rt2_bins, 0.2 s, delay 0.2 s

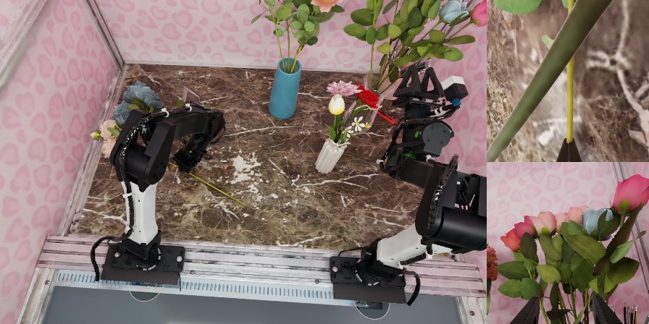R 427 -372 334, 89 -3 45, 10 -97 -24, 46. L 277 253 23, -17 46 -87, 85 -38 -37, 0. Camera -122 28 871, 46 3 -89, 6 -100 0

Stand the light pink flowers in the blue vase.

0 128 128 128 128 128 128 126 119 124 129 129 127 135 255
